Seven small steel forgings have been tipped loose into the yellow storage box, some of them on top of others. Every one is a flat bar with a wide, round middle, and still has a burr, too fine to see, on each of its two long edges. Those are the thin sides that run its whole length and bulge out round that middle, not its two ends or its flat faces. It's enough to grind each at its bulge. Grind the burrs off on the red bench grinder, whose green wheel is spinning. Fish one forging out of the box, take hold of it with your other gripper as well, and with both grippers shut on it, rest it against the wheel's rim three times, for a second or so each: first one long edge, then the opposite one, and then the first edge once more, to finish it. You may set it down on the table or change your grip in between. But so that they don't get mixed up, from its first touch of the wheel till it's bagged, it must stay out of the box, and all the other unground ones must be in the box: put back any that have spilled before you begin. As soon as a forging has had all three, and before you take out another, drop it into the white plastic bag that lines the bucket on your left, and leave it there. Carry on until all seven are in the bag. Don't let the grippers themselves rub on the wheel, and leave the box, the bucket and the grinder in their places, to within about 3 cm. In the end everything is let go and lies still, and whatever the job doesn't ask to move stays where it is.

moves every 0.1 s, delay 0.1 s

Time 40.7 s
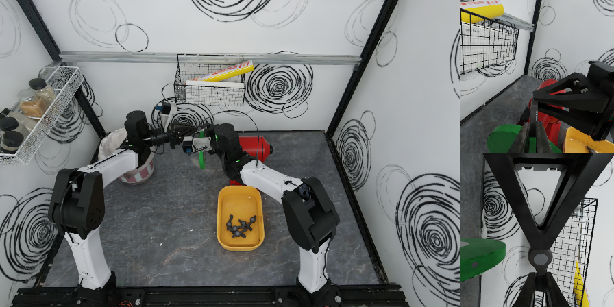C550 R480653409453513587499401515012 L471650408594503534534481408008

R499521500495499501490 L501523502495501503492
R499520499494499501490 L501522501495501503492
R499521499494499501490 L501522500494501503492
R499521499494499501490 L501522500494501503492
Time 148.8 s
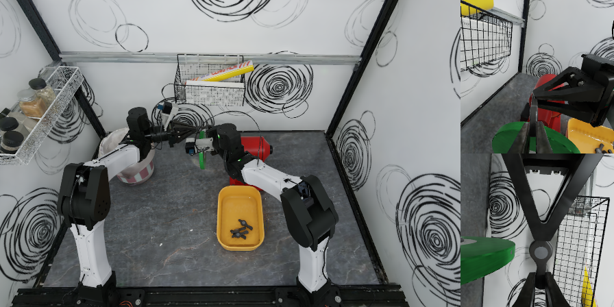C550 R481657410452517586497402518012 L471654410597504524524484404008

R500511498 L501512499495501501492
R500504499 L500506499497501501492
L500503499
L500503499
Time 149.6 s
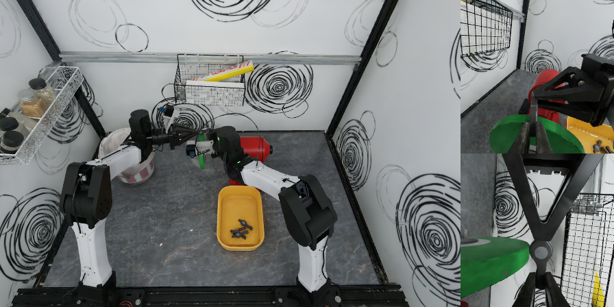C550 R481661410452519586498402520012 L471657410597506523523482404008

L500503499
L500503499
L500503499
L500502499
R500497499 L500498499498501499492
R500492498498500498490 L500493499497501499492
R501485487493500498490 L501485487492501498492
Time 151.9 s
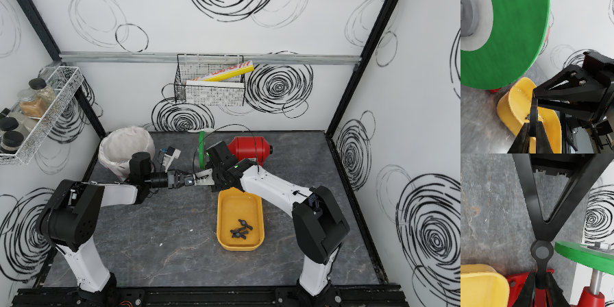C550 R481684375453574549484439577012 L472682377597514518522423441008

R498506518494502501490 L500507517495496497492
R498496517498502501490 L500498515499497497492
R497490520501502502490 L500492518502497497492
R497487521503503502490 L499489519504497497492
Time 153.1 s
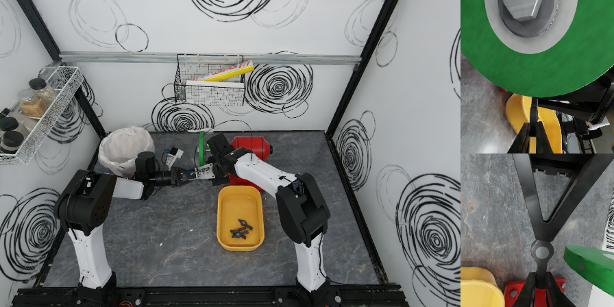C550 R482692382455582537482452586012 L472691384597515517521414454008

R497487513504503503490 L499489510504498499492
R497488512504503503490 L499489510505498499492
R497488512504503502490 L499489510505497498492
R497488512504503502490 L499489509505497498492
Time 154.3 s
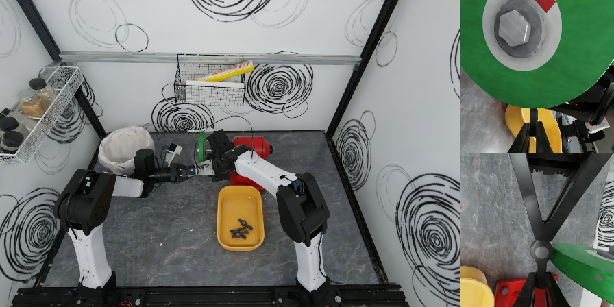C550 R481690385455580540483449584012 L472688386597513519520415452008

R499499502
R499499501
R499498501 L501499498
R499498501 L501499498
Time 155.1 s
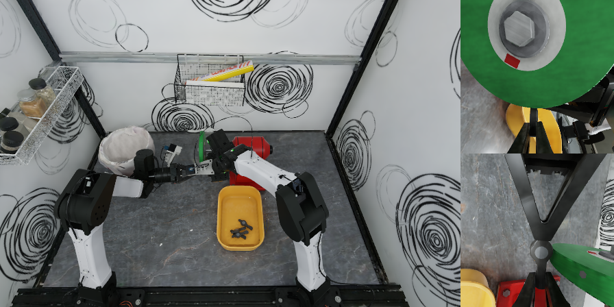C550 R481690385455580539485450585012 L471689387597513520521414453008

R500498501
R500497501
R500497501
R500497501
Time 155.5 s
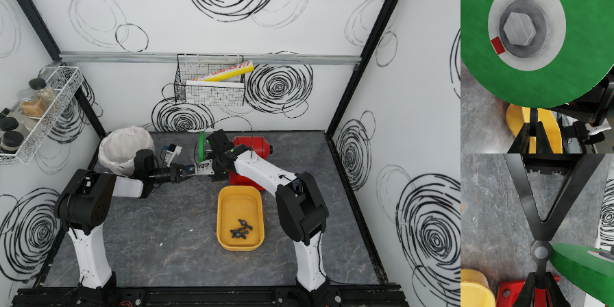C550 R481690385455580539485450585012 L471689387597513520521415452008

R500497501
R500498501
R500498501
R500498501
R500497501
R500498501 L500498500
R500499497 L500500496
R500501493 L500502492
R500504487501498501523 L500504487500499501492
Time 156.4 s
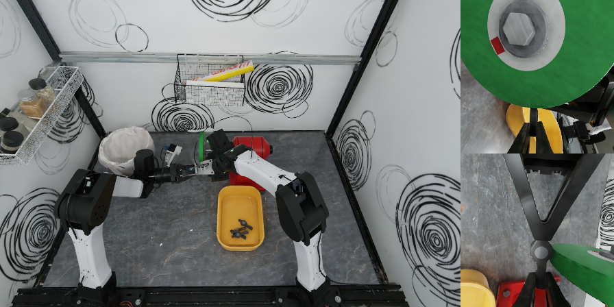C550 R481690385455580539485450585012 L471689387597513520521415452008

R501506482501498501523 L500506481
R503503481500499500519 L501504482
R506504479498498498500 L501500487
R511501478496501498500 L492496487497500500492
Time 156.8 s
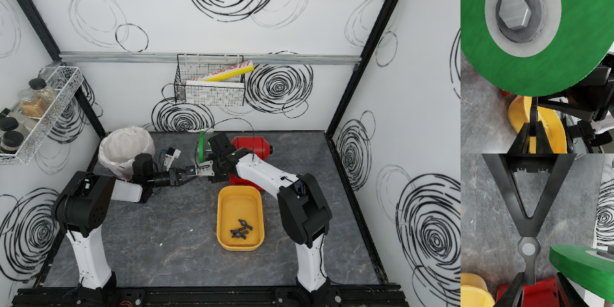C550 R481690385452577542487447584034 L471690384597513522523417450008

R516500472494503498500 L483495483495500500492
R522506467490508498500 L472491481495497503492
R527513463486512497500 L463488482494494505492
R525522466485511496500 L469491484494495504492
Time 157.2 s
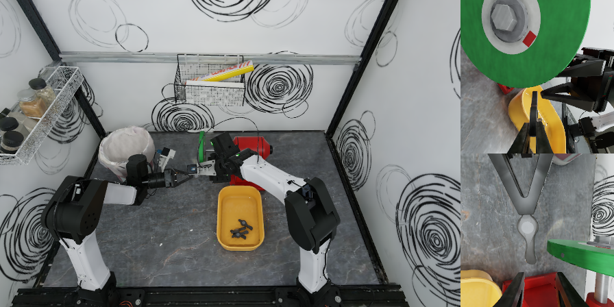C550 R483685382451575544494447585034 L465686381596514526526420447008

R527530464481513494500 L470492488493492506492
R530534461478514493500 L469496492491488507492
R529533461479513493500 L471500494489487507493
R531532459479513492500 L469495499490485507492
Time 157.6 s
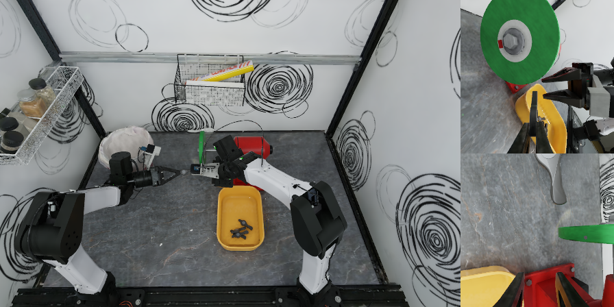C550 R486687377454578542507456590034 L455678380591519536537424446008

R532531458479514492500 L468495504489484508493
R532530459480513492500 L469495506489484507492
R533530458480514492500 L468489512491484507493
R534530458479514491500 L468486515492484508493
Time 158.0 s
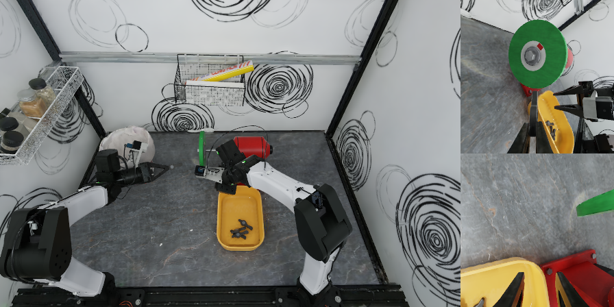C550 R490690372459583538520467592034 L445674382582527550551427455008

R534530459480514491500 L467486517492484508492
R535530458480514491500 L466486518492484508492
R536530457479515490500 L466487519492483508492
R535529457479514490500 L466489519491483508492
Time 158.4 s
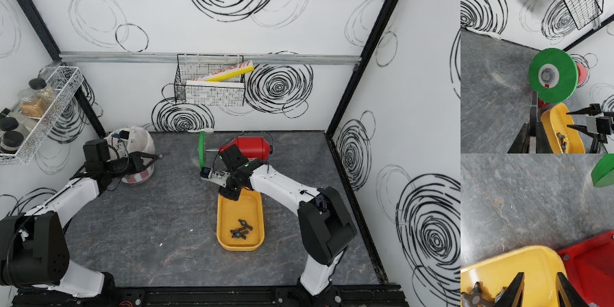C550 R495693367464587534534478592034 L435667389571534562565433464008

R535529457480515490500 L465492521491483508492
R536530455480515490500 L464496522490483508492
R536528454480515490500 L465502523490483507492
R535527456480515490500 L464510524488483508492
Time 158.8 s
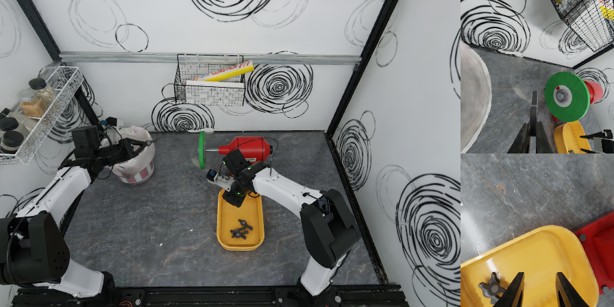C550 R500697362469591529547488587034 L425659397556540573576441474008

R535527456481515489500 L462514525488482508492
R534527457481513489500 L464514523489483508492
R531527460483510489500 L465517520490484508492
R527524465486506490500 L468519517490485507492
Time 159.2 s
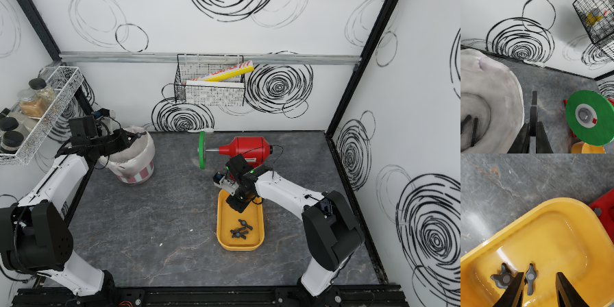C550 R505701357475594524560496580034 L414659406539548578585449489008

R524523467488504491500 L471520515491486506492
R522522469489502491500 L474519512491488504493
R520519471490501491500 L479516508492490503492
R518516474491500492500 L482514506493492501493
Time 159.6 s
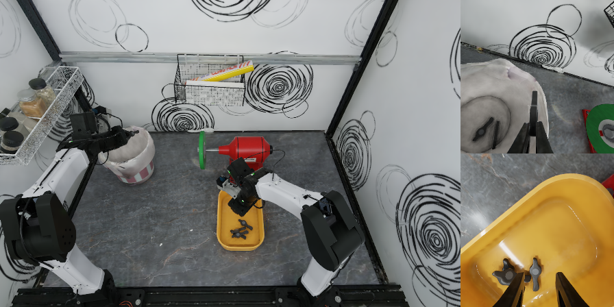C550 R507704355477595521565499576034 L407662411526555580590457500008

R518516475491499492500 L486513505494493501492
R518517474491498492500 L487514504494493500492
R518517474491498492500 L489514504494494500493
R518518474491498492500 L489514504495494499493
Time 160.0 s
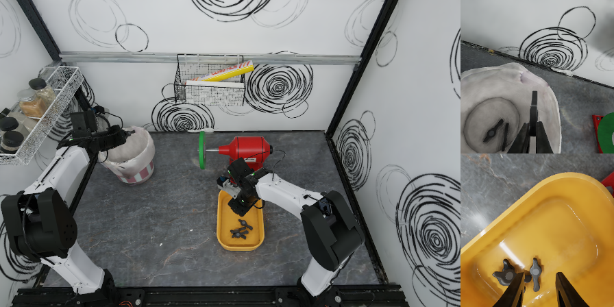C550 R507704355477595521566499575034 L404664413520557580592461505008

R517518474491498492500 L489513504495494499493
R517517474491498492500 L490511503495495499493
R517517474491498492500 L492509503496496498520
R518517474491498492500 L494508502496496498520
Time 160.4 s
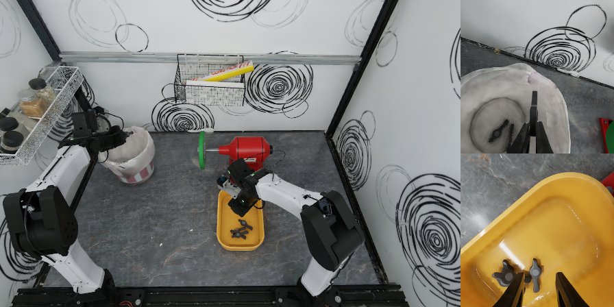C550 R507704355477595521566499575034 L401666414516558580593463508009

R518517473491498491500 L495508501496496497515
R516513477492498492500 L496509501496497497500
R511507483494498494500 L497509500496497496500
R507503489496498496500 L497509500496497496500
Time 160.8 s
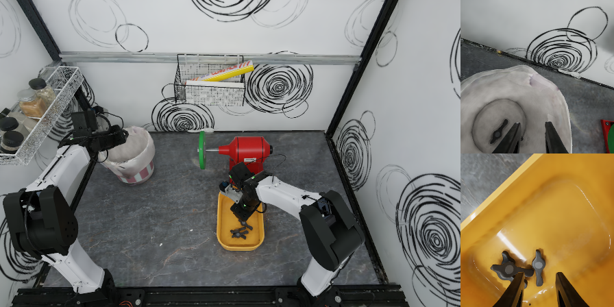C550 R510708351481597516566501575034 L401666414515558580593464509026

R504502493498498498500 L497508500496497497500
R502501495 L498507499497498497500
R500500498 L500504498498499498500
R499498500 L500503498
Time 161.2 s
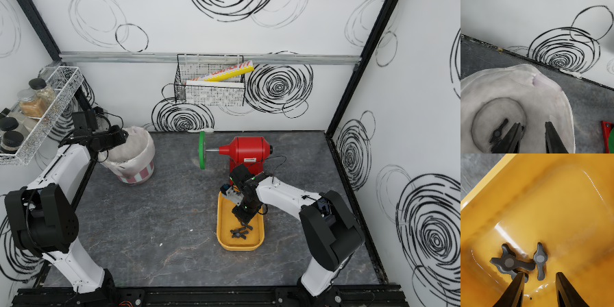C550 R512709349484598513565501576034 L400667414515560579592462512026

R498498501 L501502499
R498499501
R498499501
hold
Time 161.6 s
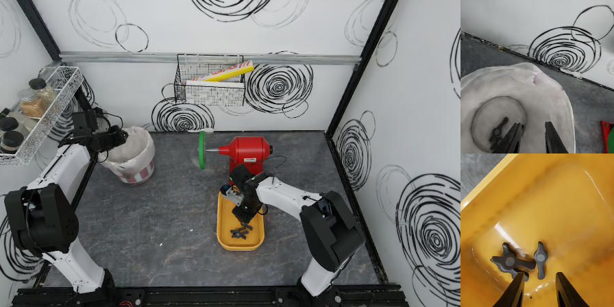C550 R512709349483598513565501576034 L400668414515560578591461512026

hold
hold
hold
hold
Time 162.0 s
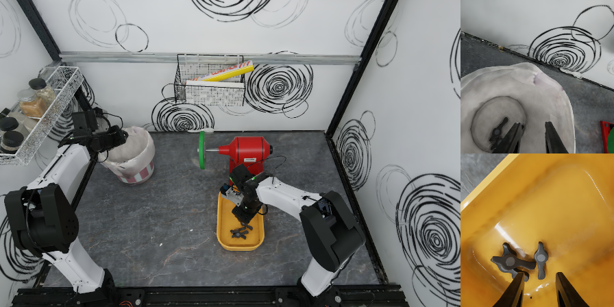C550 R512709348483598513565501576034 L400668414515560578591461512026

hold
hold
hold
hold
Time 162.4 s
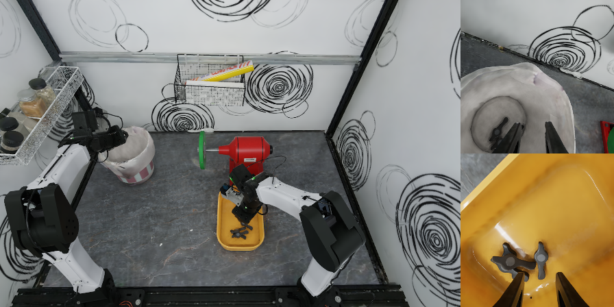C550 R512709348483598513565501576034 L400668414515560578591461512026

hold
hold
hold
hold
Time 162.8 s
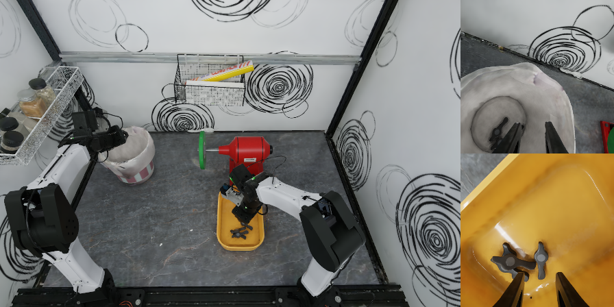C550 R512709348483598513565501576034 L400668414515560578591461512026

hold
hold
hold
hold
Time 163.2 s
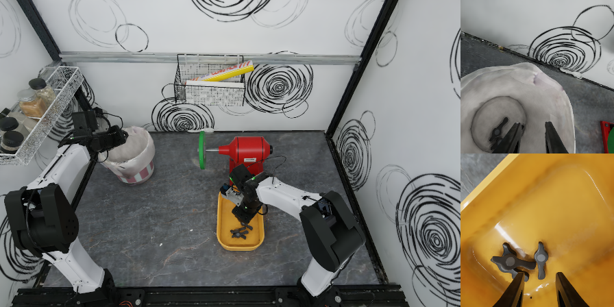C550 R512709348483598513565501576034 L400668414515560578591461512026

hold
hold
hold
hold
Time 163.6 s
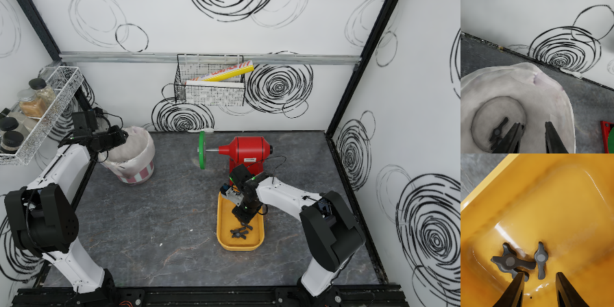C550 R512709348483598513565501576034 L400668414515560578592462512026

hold
hold
hold
hold
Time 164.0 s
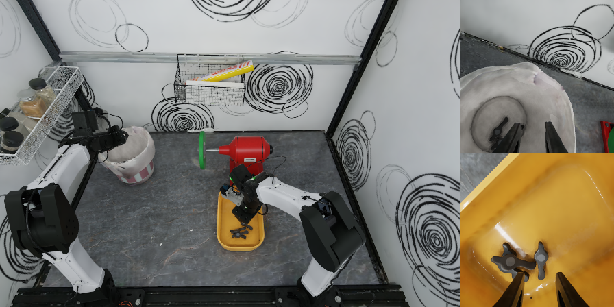C550 R512709348483598513565501576034 L400668414515560578592462512026

hold
hold
hold
hold
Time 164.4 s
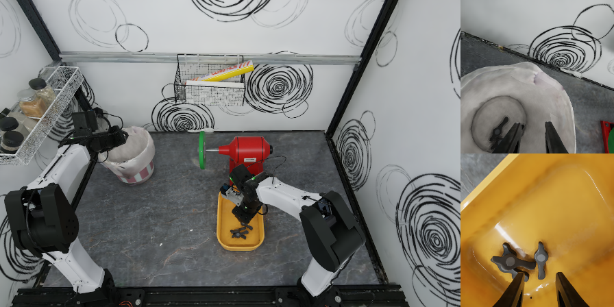C550 R512709348483598513565501576034 L400668414515560578592462512026

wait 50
R502500498501501497500
R504500496502501494500
R508500491505501488488
R512500488507502485488
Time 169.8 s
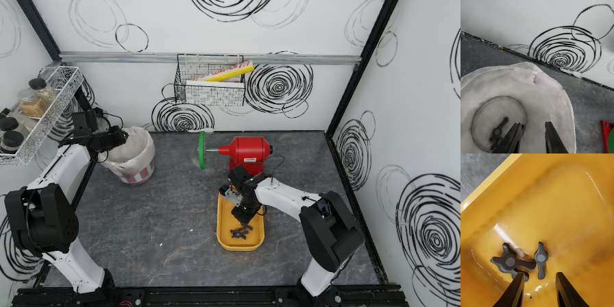C550 R511709348486598515564498577032 L400668414515560578592462512026

R514500488506503485493
R518503489506504485500
R521506489505505486500
R521507488505505486500
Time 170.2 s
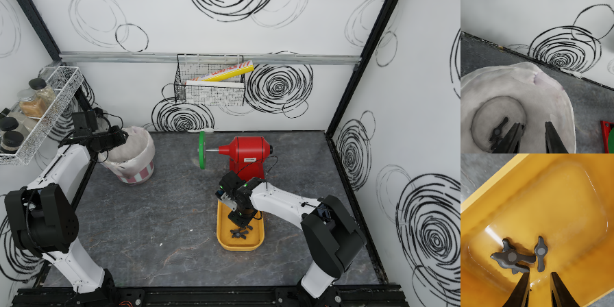C550 R512707346497597523563484576023 L400668414515560578592462512026

R519505488505504487500
R517504491504504489500
R517504492504503490500
R517505492504503490500
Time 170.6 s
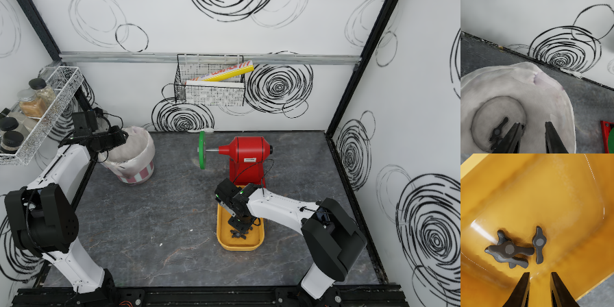C550 R514708344506596527562475575023 L400668414515560578592462512026

R515505492503503492500
R513504494502502493500
R512504496501503495500
R511504496500502496500
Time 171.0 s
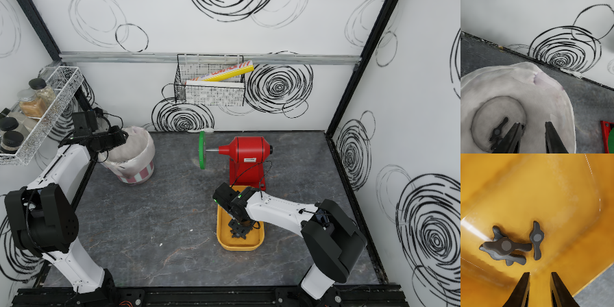C550 R515708343511594531561469573023 L400668414515560578592462512026

R510504495499502496500
R510504495499501496500
R509504495499501497500
R506503497
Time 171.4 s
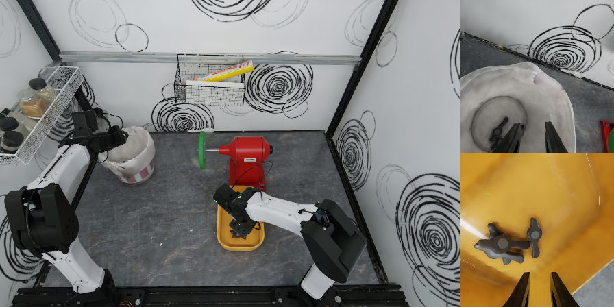C550 R517709342514594531561467572023 L400668414515560578592462512026

R503501498
hold
hold
hold
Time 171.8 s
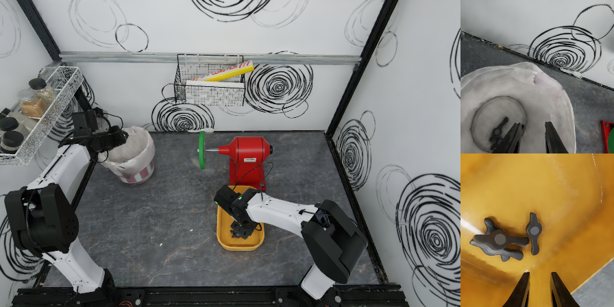C550 R518709342515594530561467572023 L400668414515560578592462512026

hold
hold
hold
hold
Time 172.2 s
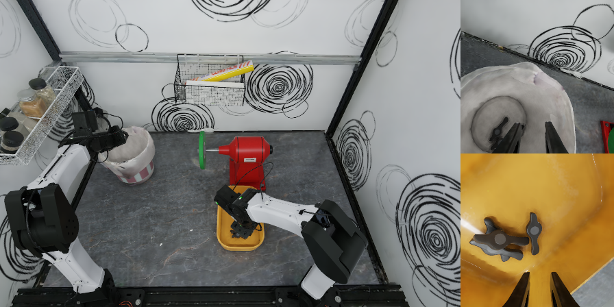C550 R518709341515594530561467572023 L400668414515560578592462512026

hold
hold
hold
hold
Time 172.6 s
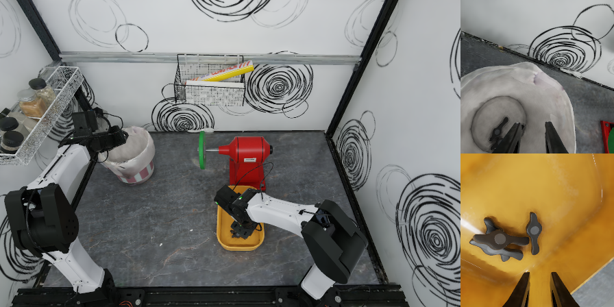C550 R518709341515594530561467572023 L400668414515560578592462512026

hold
hold
hold
hold
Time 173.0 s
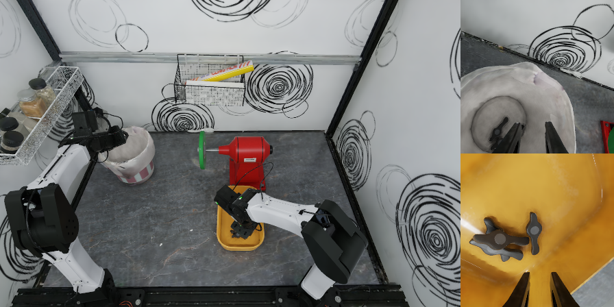C550 R518709341515594530561467572023 L400668414515560578592462512026

hold
hold
hold
hold
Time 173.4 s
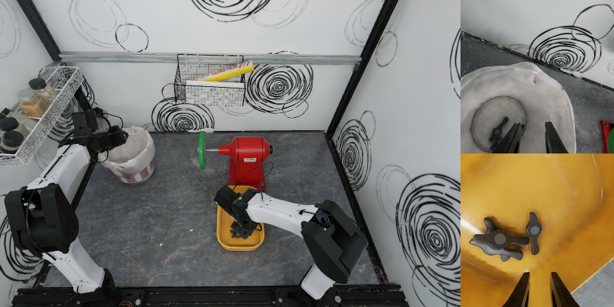C550 R518709341515594530561467572023 L400668414515560578592462512026

hold
hold
hold
hold
